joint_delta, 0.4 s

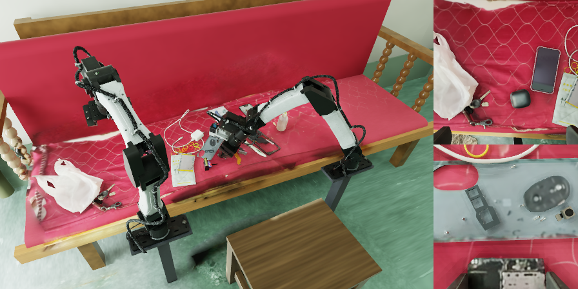R joints 61 127 89 -24 11 16, 277 40 18, 38 31 -87, 67 -74 4, 63. L joints 13 77 99 -83 5 11, 276 449 320, 49 2 -87, 2 -100 -2, 94. Camera -549 413 925, 67 -27 -69, -38 -93 0

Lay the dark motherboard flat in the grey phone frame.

R501461511498499501459
